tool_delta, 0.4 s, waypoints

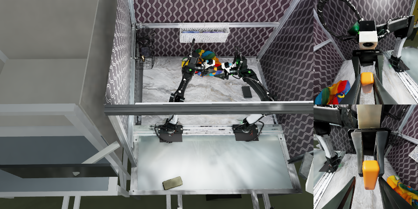R 426 1231 897, -97 24 7, 4 -15 99, 51. L 410 1196 898, 99 17 -1, -4 18 -98, 22. Camera 1592, 0 89 46, 100 0 0

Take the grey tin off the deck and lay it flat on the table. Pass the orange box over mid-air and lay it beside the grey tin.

R501504500498500499499 L500500500500500500490
